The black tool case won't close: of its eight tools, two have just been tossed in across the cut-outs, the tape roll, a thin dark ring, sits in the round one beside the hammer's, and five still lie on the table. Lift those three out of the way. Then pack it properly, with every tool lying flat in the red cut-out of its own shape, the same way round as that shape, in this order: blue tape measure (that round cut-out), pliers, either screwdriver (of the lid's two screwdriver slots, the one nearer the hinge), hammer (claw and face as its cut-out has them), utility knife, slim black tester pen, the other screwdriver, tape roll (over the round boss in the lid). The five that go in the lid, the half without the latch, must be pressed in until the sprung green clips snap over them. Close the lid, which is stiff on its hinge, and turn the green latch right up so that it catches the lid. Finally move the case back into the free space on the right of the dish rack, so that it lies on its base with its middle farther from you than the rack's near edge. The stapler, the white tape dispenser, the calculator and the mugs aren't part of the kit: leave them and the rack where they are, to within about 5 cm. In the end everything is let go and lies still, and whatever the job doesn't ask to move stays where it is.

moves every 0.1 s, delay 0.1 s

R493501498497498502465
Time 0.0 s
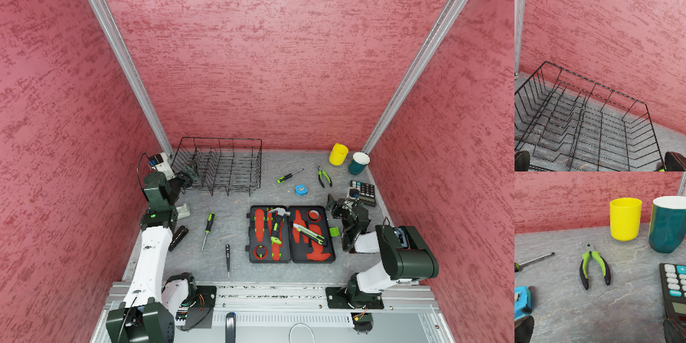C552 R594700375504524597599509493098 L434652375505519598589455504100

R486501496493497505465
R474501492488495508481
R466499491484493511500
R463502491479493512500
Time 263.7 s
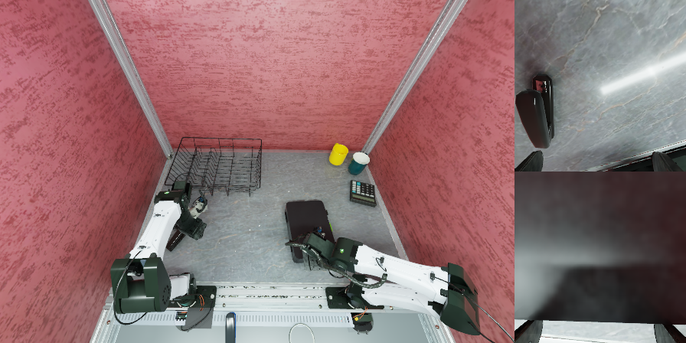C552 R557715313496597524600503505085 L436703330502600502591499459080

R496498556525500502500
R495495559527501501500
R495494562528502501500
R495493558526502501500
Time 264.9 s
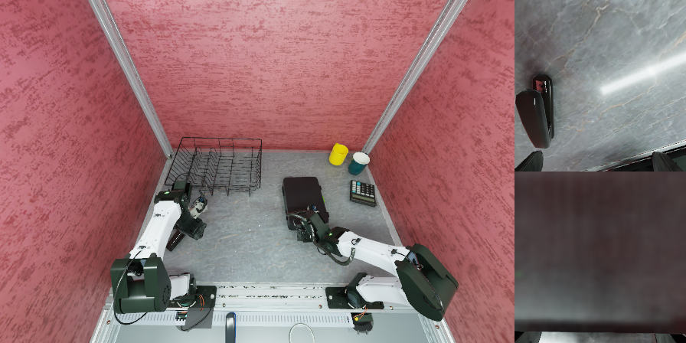C552 R557719348499582557600499503085 L436703330502600502591499459080

R493477563522503504500
R492474567523502504500
R490472569524502504500
R490472565523502504500
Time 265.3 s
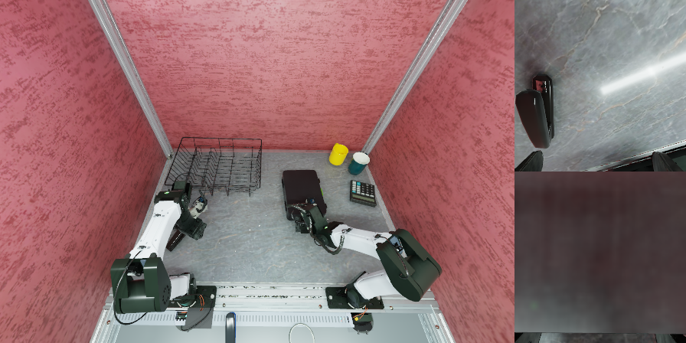C552 R557721360500577563600497502085 L436703330502600502591499459080

R490471562521502505500
R491470559519501505500
R492471554517501505500
R492473550516501505500
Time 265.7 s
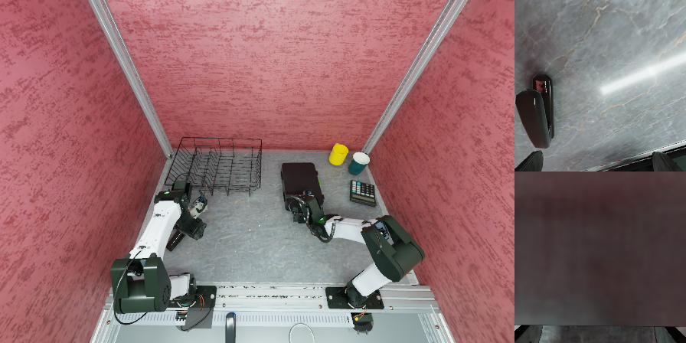C552 R556720371501573568600497502085 L436703330502600502591499459080

R492475538514501505500
R492477529513500505500
R493478522512500505500
R493479521511500505500
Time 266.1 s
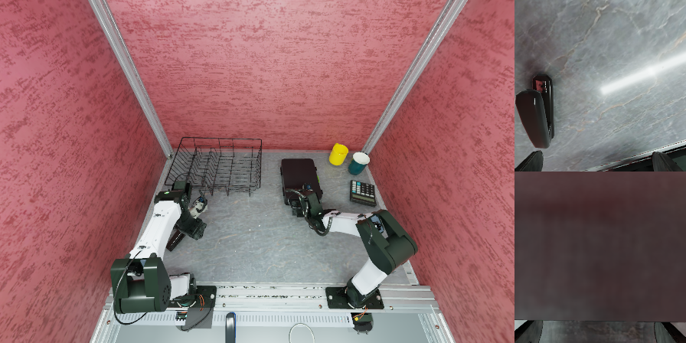C552 R556719376501571570600497501085 L436703330502600502591499459080

R492473510511500505500
R491468498511500505500
R496462486510500504500
R503459474507501504500
R508473470502501502500
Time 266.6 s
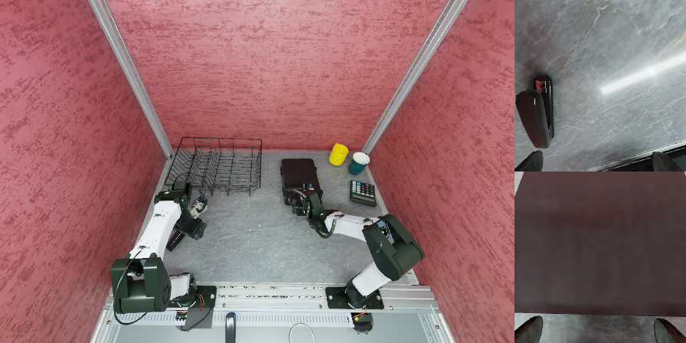C552 R555708375497564576600501502085 L436703330502600502591499459080

R519490464495502499500
R526501460489502497500
R531502457487502497500
R529499459487501498500
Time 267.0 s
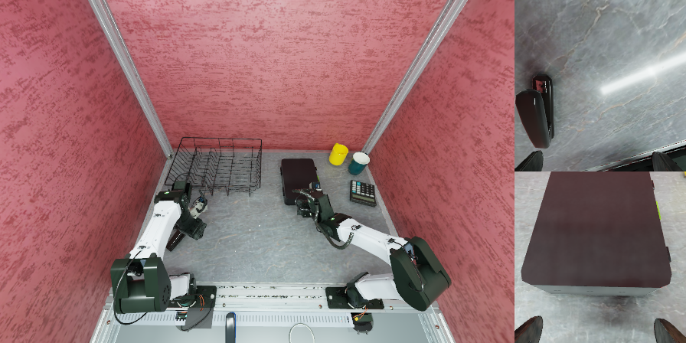C552 R559700367498566575600501502085 L436703330502600502591499459080

R527503462487501498500
R522509464486500498500
R517511468487499498500
R514509473489499499500
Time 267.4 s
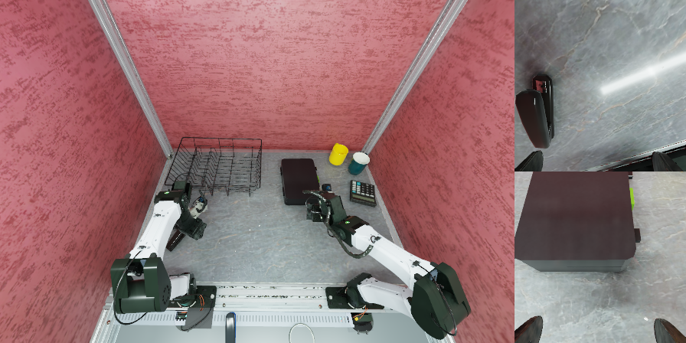C552 R566697360499570571600501500085 L436703330502600502591499459080

R509507480492499500500
R507505483494499500500
R505503486495499500500
R505501487496499500500
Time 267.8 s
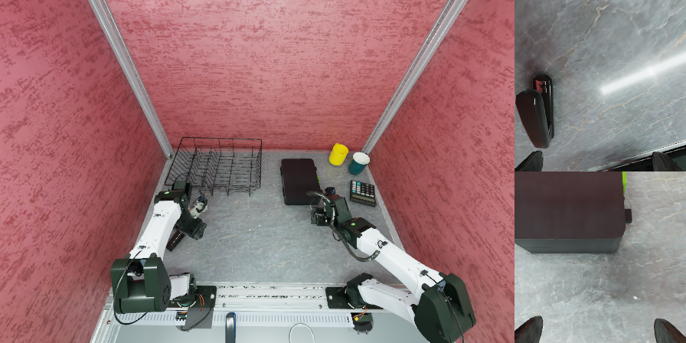C552 R569697354500575566600501500085 L436703330502600502591499459080

R506500488496499500500
R505498489497499501500
R505497490497499501500
R503498492
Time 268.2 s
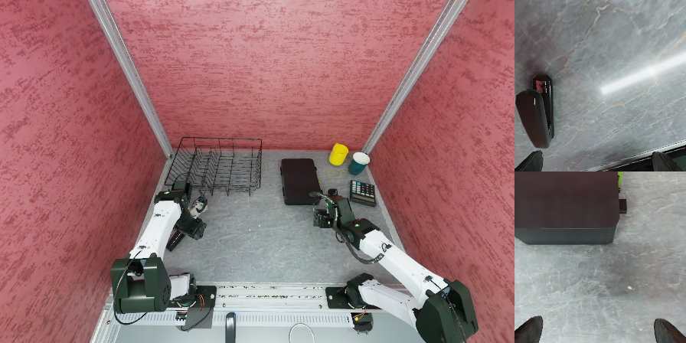C552 R571697352500577563600501499085 L436703330502600502591499459080

R501499494
R500500496
R499500497
R499499497
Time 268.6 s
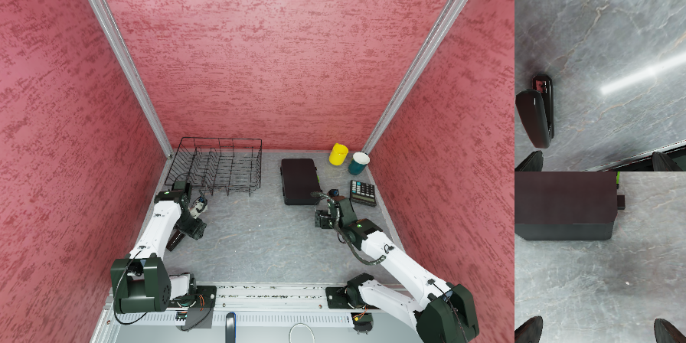C552 R572697351500578562600501500085 L436703330502600502591499459080

R499499498
R499499498
hold
hold
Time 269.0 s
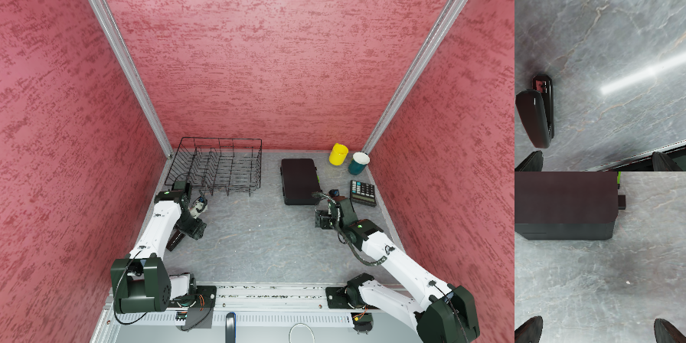C552 R572697351499578562600501500085 L436703330502600502591499459080

hold
hold
hold
hold
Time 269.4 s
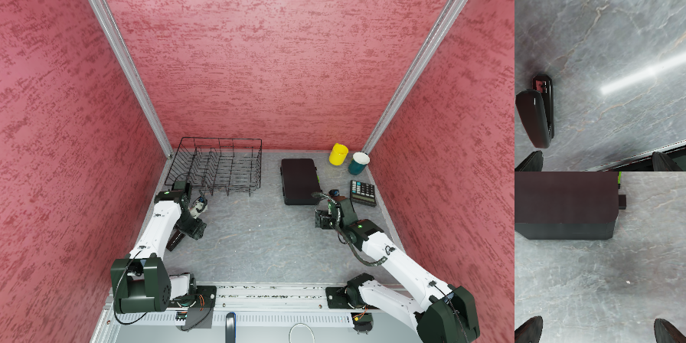C552 R572697351499578562600501500085 L436703330502600502591499459080

hold
hold
hold
hold
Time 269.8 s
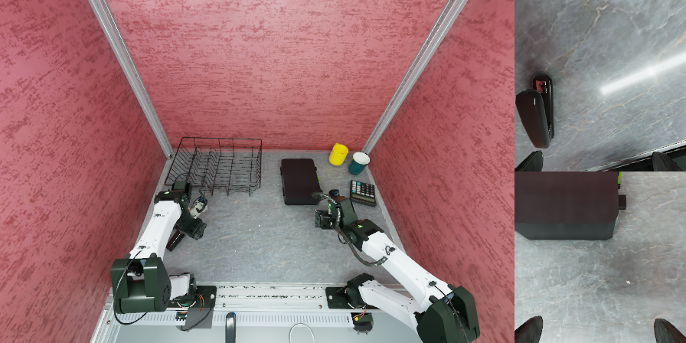C552 R572696351499578562600501500085 L436703330502600502591499459080

hold
hold
hold
hold
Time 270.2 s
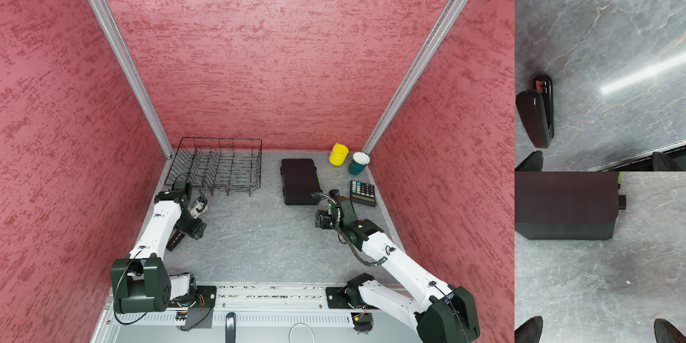C552 R572696351499578562600501500085 L436703330502600502591499459080

done
